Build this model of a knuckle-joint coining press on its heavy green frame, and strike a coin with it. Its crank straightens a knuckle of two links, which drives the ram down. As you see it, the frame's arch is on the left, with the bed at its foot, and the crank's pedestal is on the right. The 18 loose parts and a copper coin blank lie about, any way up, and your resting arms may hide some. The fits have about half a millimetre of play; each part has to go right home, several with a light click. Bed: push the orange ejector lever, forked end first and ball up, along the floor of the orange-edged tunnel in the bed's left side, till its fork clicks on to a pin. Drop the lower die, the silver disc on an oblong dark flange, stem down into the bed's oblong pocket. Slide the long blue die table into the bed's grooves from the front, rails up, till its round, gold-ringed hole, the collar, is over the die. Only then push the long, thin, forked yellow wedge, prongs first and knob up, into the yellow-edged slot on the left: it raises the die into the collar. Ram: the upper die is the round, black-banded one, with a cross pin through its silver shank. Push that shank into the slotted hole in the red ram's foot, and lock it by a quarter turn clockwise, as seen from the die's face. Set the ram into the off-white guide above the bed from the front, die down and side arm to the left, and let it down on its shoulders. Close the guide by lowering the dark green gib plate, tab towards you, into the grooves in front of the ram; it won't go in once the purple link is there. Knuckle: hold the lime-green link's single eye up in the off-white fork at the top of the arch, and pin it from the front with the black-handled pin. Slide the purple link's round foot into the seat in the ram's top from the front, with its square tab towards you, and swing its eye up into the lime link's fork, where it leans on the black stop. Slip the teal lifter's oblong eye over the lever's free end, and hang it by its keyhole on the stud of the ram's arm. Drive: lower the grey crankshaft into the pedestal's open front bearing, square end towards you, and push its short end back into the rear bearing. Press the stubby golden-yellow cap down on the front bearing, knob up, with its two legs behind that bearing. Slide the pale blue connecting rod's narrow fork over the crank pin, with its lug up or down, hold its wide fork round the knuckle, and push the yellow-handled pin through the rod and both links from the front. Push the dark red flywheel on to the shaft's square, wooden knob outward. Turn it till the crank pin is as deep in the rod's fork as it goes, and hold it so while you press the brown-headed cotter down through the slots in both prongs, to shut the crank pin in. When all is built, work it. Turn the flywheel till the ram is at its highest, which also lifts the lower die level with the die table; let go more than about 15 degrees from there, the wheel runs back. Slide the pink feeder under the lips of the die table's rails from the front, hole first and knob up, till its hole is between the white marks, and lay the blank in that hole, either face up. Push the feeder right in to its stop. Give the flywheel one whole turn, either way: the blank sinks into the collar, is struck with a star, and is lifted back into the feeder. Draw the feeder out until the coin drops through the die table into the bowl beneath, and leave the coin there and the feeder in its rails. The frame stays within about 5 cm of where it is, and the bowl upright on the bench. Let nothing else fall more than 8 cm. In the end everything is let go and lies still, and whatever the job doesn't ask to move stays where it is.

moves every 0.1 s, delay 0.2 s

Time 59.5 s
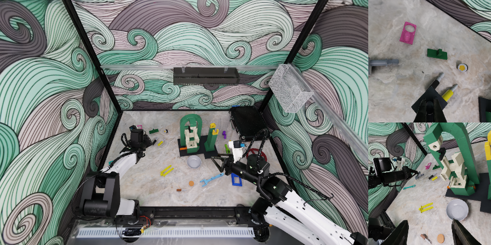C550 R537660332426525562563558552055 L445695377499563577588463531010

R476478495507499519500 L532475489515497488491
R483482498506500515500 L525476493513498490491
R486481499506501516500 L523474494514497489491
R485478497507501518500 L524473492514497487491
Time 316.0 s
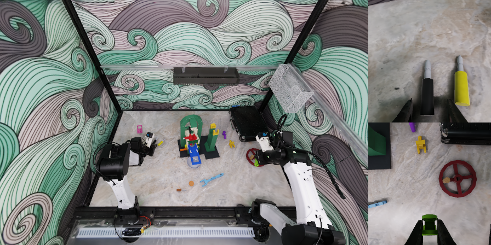C550 R596676341492588547599501514019 L449720386532556577592503460043

L499502502
hold
hold
hold
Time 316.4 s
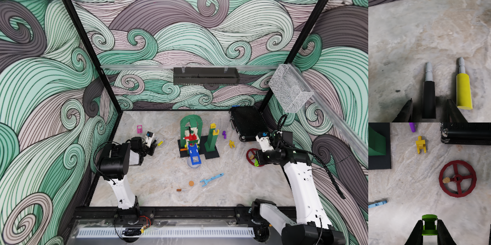C550 R596676341492588547599501514019 L449720387531556577592503460043

hold
L500501499
hold
L500501498
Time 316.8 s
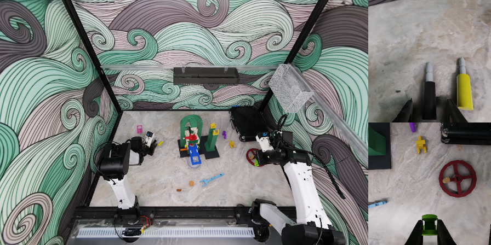C550 R596676341492588547599501514019 L449720387531556577592503461043

L500501498
L500501498
L500501498499500500460
L500501498499500500460
L499501499500500500478
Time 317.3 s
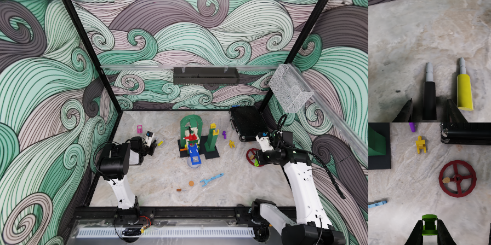C550 R596676341492588547599501514019 L449720387532556576592502460023

L499501499500500500486
L499501499500500500486
L499501499500500500486
hold
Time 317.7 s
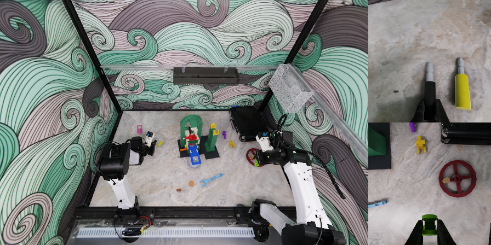C550 R596676341492588547599501514019 L450720387532556576592502460015

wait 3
R492488497502497503490 L500499499
R484475494504494506490 L500497499
R483474494504494506490 L500497499
R472476494505491510490 L500493499
R463483494505489514490 L500489499
R466489495503490514490 L500488499
R463488500505491518490 L504474498501498499490
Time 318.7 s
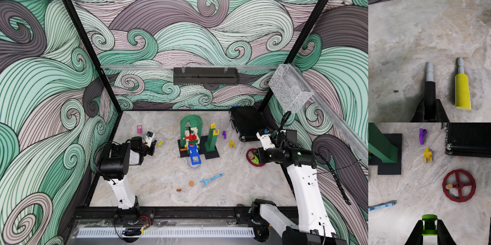C550 R590667341484583553597505522019 L450720386532557576592501460015

R459488505506492520490 L508461497502497499490
R465490506506493518490 L507460499504497499490
R467495510505495518490 L515458495506495496490
R470499514504498519490 L518463489505492494490
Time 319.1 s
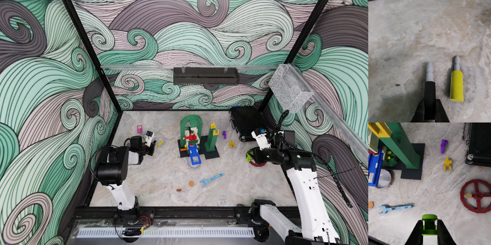C550 R580663341468576556593517531019 L451714384530558576593501462015

R467501517503498520490 L523463483504490492490
R466500520503500523490 L524457484507487489490
R466498524504502524490 L522456484509483487490
R471498522503503522490 L516463487509484487490
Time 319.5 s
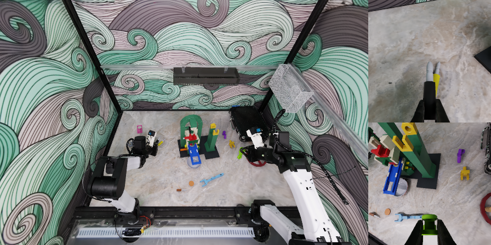C550 R572664345455568558589530533019 L458706378528556578595498467015

R470494524502503524490 L514463488510482485490
R468490526502504526490 L514460491512480482490
R464484525501503529490 L517453492514480479490
R462478522501502530490 L519447495516480477490
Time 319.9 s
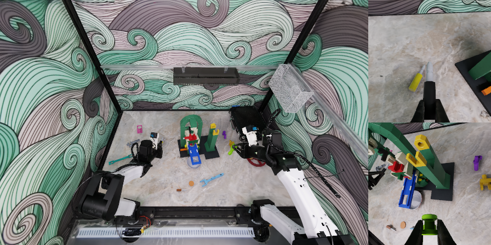C550 R563664351445557561583547531019 L465700370523551583597489480015

R463468520501501531490 L516443500518480475490
R463463517500500532490 L516442501518481473490
R465461515499500531490 L517443500517483472490
R467462514498499529490 L518441499517484470490
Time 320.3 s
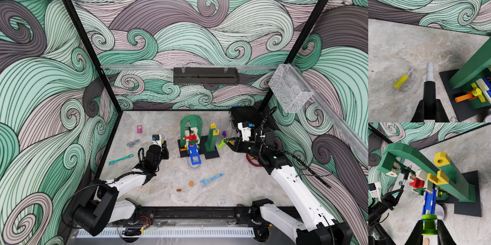C550 R552658356433540562568568529019 L474691367518540590596474492015

R473468513497499525490 L521440498516486468490
R479473513497500521490 L523438497516488466490
R485476512498500517490 L523439495515490464490
R488478511500501514490 L523442492513492464490
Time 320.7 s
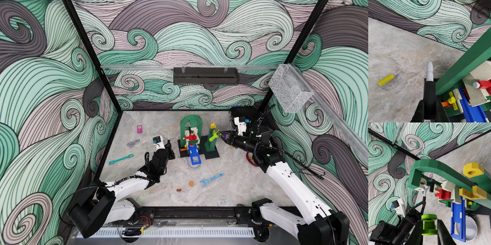C550 R543650360425526561550583525019 L481684363516530594590456499015

R490481512500501512490 L523446490511494463490
R491483512501501511490 L523449488510495463490
R493486514501502509490 L524452487508497462490
R494488514501503508490 L524454487507498462490
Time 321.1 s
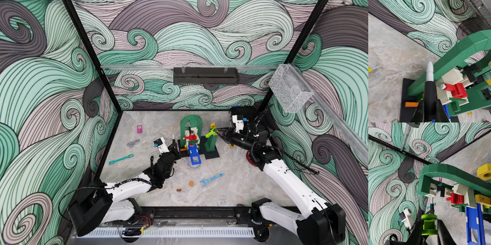C550 R540648362423520561540589521019 L490677359519521596576435500015

R495490515501504508490 L526455488506499462490
R497491516501505507490 L528457489505500462490
R498493517501505507490 L531460490503501462490
R498496518501505506490 L532462491502501463490
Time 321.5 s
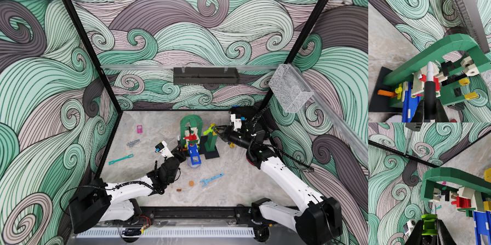C550 R538647366423517562535592518019 L498672353525515596555417498015

R498498518501506506490 L534463493501501463490
R498500517500506506490 L535463494501501463490
R499502517500506506490 L532465497500501465490
R500504517500506505490 L530467500500502467490
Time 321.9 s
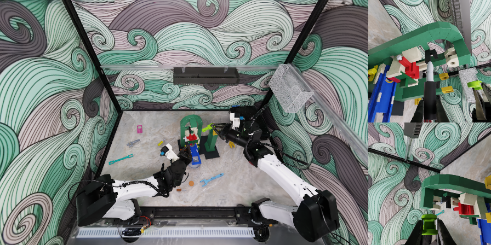C550 R537648370425514565531594515019 L509669350530510595532405500015

R500507517499507505490 L522468509501501471490
R500510516499507504490 L516470517501500475490
R501508512500505503490 L510472514502501481490
R501510512499506503490 L506472509503501485490
